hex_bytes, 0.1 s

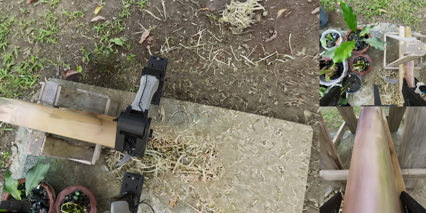R -218 1091 55, -84 53 13, 19 7 98, 87. L -401 667 -210, -46 88 10, 21 0 98, 94. Camera 1472, 0 99 15, 100 0 0

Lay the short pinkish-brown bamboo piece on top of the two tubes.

8238247CF7DD7FF7E211B800800800800800800000
